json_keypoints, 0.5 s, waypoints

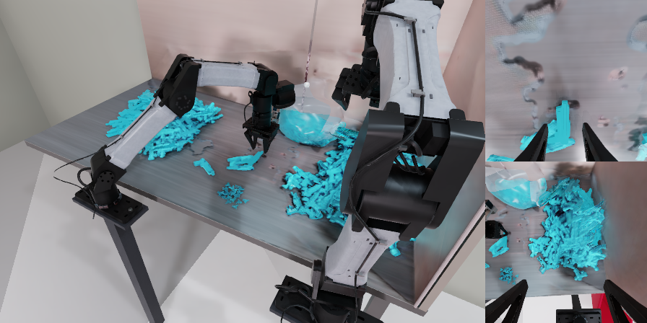R 280 -258 317, 50 -1 -87, -3 -100 -1, 95. L 407 48 39, 0 1 -100, -2 -100 -1, 42. Camera -314 -297 602, 68 39 -62, 50 -87 0
{"right": {"points": [220.1, -257.2, 420.5, 281.8, -200.9, 317.0, 278.7, -315.5, 316.3]}, "left": {"points": [407.6, 46.8, 158.6, 406.9, 16.5, 38.4, 407.9, 78.8, 38.9]}}

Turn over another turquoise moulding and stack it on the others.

{"right": {"points": [220.1, -257.2, 420.5, 281.8, -201.0, 317.0, 278.6, -315.5, 316.3]}, "left": {"points": [409.3, 48.2, 138.7, 407.6, 16.4, 18.7, 408.6, 79.9, 18.7]}}
